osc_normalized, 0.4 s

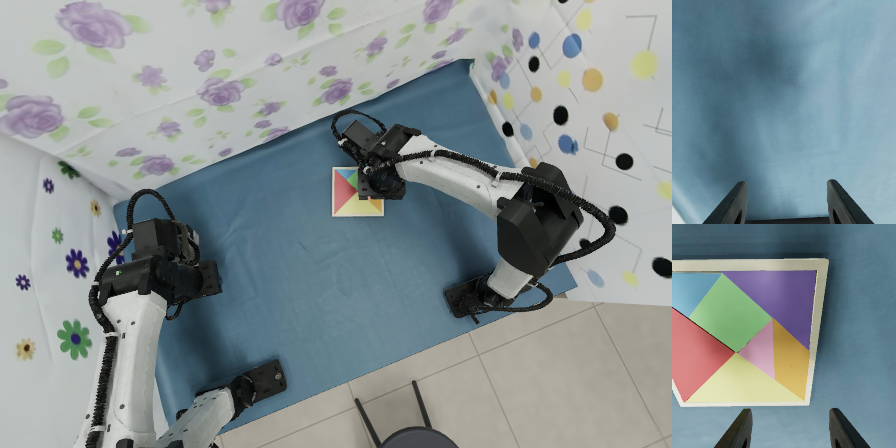R 311 -147 58, -2 -1 -100, -36 -93 2, 50. L 247 286 102, -1 1 -100, -10 -99 -1, 52. Camera 141 25 807, 18 -7 -98, -36 -93 0

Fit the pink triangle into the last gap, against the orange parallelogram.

[0.005, 0.001, -0.004, 0.000, 0.000, 0.000, -0.09, 0.000, 0.000, 0.000, 0.000, 0.000, 0.000, -0.13]
